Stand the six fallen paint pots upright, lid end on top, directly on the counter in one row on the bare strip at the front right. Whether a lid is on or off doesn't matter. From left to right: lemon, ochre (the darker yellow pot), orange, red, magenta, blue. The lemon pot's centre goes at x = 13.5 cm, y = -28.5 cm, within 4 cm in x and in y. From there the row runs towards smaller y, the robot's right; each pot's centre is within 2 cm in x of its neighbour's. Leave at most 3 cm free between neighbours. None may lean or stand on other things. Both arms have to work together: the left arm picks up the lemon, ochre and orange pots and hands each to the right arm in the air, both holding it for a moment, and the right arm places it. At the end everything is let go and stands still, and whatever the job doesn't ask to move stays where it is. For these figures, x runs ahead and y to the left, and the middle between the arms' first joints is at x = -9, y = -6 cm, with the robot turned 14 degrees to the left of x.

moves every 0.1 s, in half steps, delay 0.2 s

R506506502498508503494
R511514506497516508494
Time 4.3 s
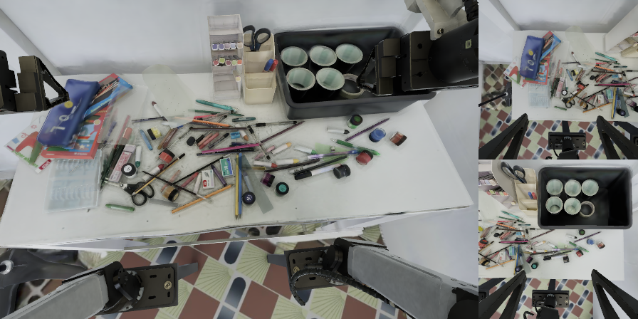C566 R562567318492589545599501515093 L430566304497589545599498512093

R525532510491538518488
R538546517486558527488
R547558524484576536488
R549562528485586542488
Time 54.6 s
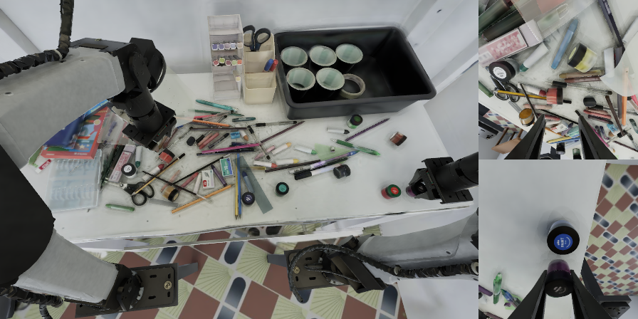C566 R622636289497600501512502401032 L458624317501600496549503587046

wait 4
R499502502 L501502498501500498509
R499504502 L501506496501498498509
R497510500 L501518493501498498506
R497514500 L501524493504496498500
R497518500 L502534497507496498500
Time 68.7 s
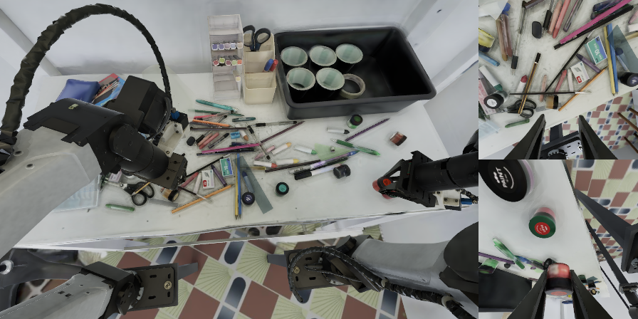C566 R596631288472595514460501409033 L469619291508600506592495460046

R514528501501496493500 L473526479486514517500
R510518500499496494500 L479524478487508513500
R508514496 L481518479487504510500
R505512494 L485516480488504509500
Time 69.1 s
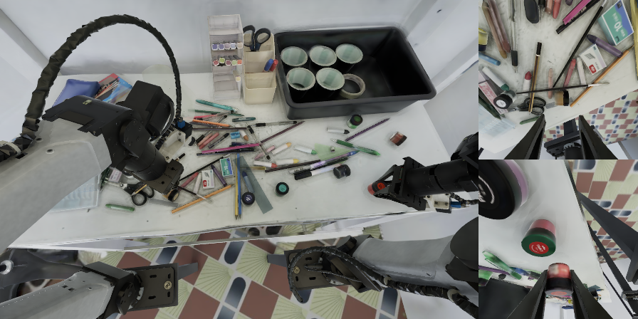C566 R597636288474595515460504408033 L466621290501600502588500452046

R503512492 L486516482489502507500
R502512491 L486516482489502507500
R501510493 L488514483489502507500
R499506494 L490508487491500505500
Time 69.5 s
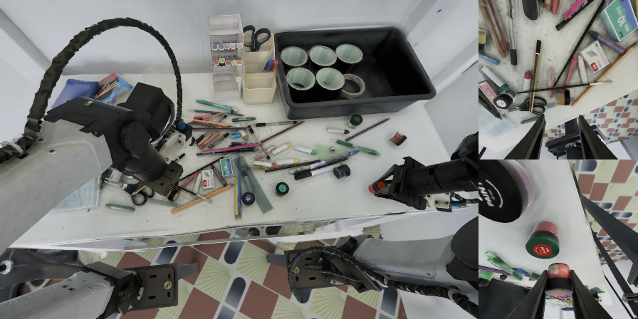C566 R597636288474596515461504408033 L466622289500600501587500451046

L492504491495500503500
L497500495
hold
hold
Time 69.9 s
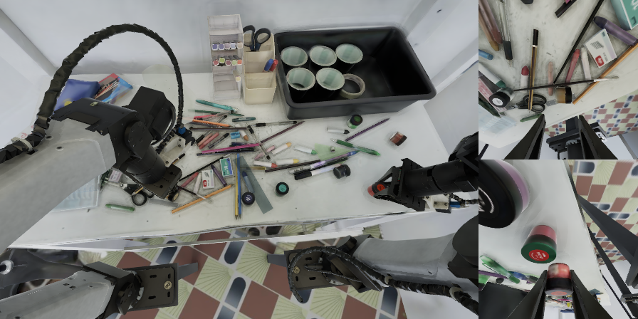C566 R597637288475596513462502408033 L465623288498600498587501451046

hold
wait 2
R500502500 L503510500501500498509
R497504500 L504518498501500498509
R497512500 L504540498501500498505
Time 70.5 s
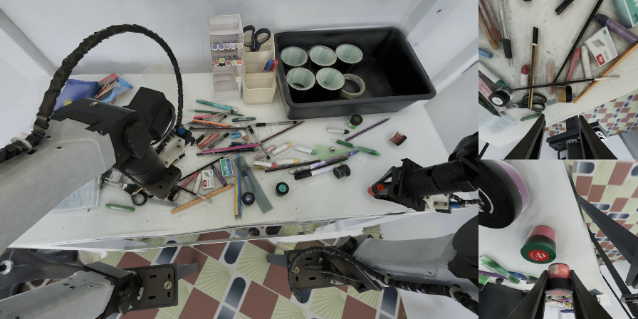C566 R597637288475596513462502408033 L464623287497600497587501451048

R497518500 L508554503
R499522502 L508560509
R502522504 L510556516507498498500
R503516505 L511538521510498497500
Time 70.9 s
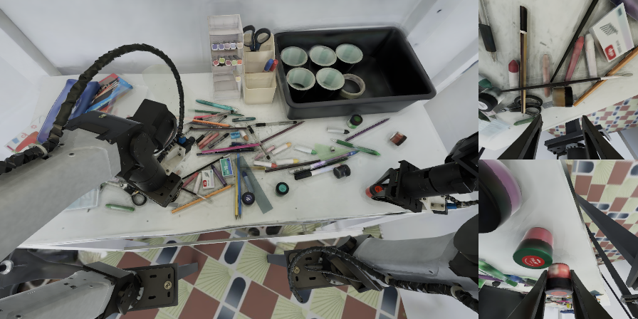C566 R596639287474596512462501408033 L463630284496600494587500451055

R505512507 L513524523511498496500
R503506505 L511512521510498497500
R503502505 L510506516507498498500
R503500502 L510504513505498497500
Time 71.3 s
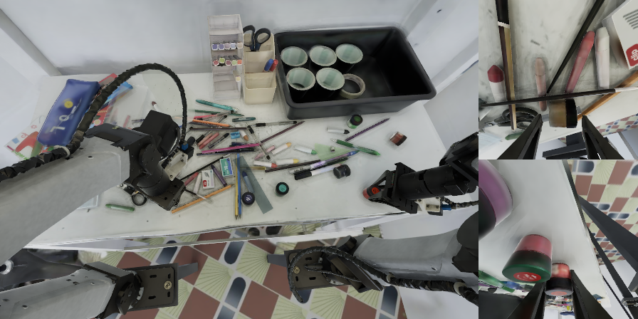C566 R597642287474596512462502408033 L464636285497600495587500451055

L507504511
L508502509
L507502508
L505502507
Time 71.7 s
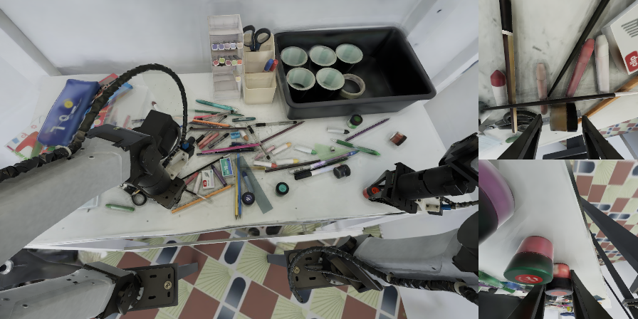C566 R597642287474596513462502408033 L464636285497600496587501451055

L505502504
L503502502
hold
hold
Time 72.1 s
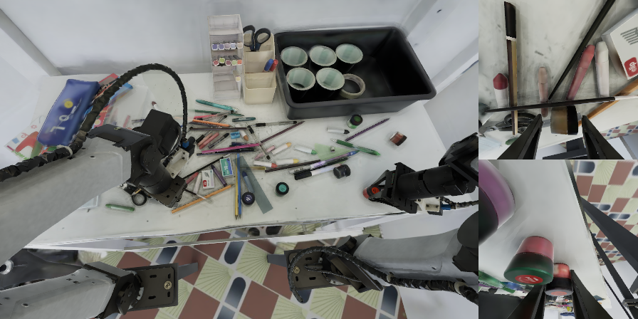C566 R597642287474596513462502408033 L464636286497600497587501451055

hold
R499502502
R500506503
R499508502
R500510500
R500500500
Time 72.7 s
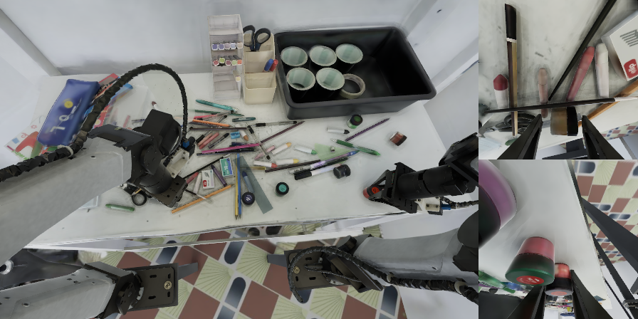C566 R597642287475596513462502408033 L464637287498600498588501452055

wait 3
R500500500500500500524 L501500498500500500460
R500500500500500500524 L501500498500500500460
R500500500500500500515 L501500498500500500463
L501500498500500500471
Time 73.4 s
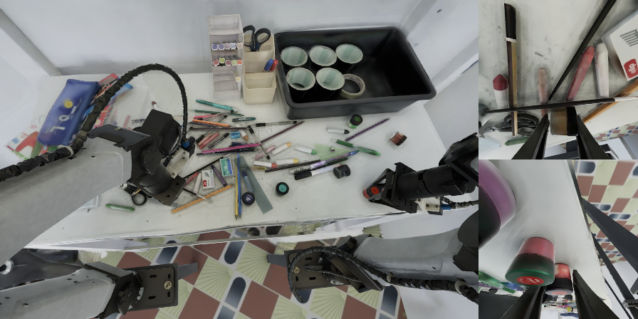C566 R597642287475596513462502408055 L464637286498600498588501452029

L500500500500500500471
L500500500500500500471
R500492500 L500492497499500502504
R500486500 L498484493
R500466500 L496456486493500502500
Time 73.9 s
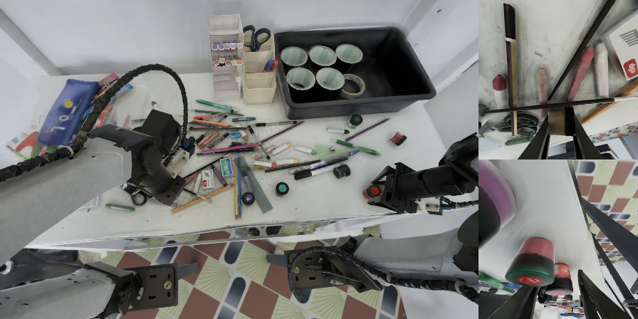C566 R597642287475596513462502408055 L464637286498600498588501452029

R502448501 L492430478489500504500
R498424503 L507408501504490495500
R491410505503498500500 L521400522518478486500
R463410509502488504500 L553414537529458464500
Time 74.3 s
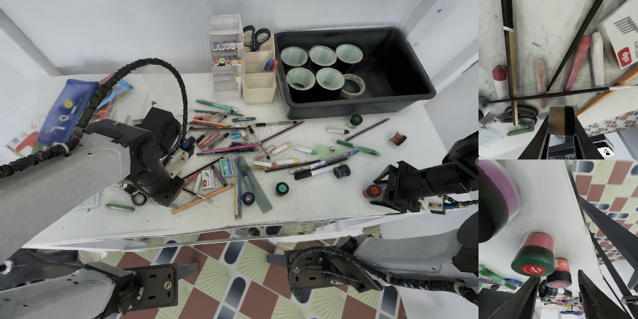C566 R597639288474596512462502408055 L464632285496600494588500452029

R435416515501478508500 L580426548536444445500
R403430520499468512500 L594438552537438430500
R386436528500464516500 L602444558538438420500
R380440530500462516500 L604442559532442411500
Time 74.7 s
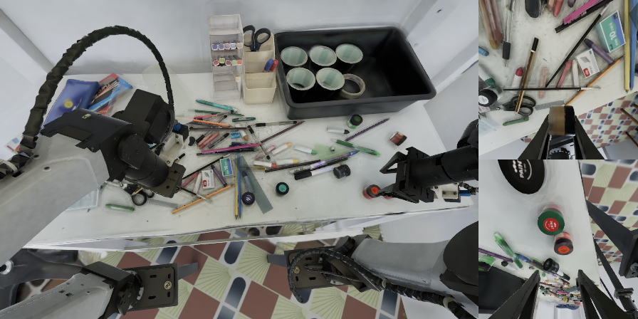C566 R591626292473596511472503404055 L472620289516598510595488472029

R383440532502462517500 L607434564532446405500
R384438533502464517500 L612420568531454397500
R384438533500464516500 L615404571530462391500
R383442532498464516500 L612396568526474390500
